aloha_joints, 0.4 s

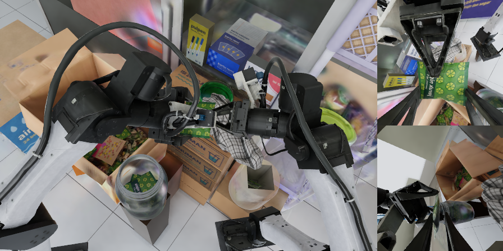R joints 9 57 80 -54 -51 42, 211 -143 816, 42 85 -33, 22 -44 -87, 21. L joints -57 109 140 -73 13 52, 219 -101 806, 21 -73 -65, -84 21 -50, 72. Camera -81 -10 1297, 49 -15 -86, -16 -98 8
[-1.000, 1.907, 2.449, -1.277, 0.233, 0.913, 0.78, 0.149, 0.999, 1.397, -0.943, -0.882, 0.739, 0.22]

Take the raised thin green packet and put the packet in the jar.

[-1.000, 1.909, 2.444, -1.281, 0.210, 0.907, 0.74, 0.151, 0.999, 1.395, -0.938, -0.882, 0.748, 0.00]
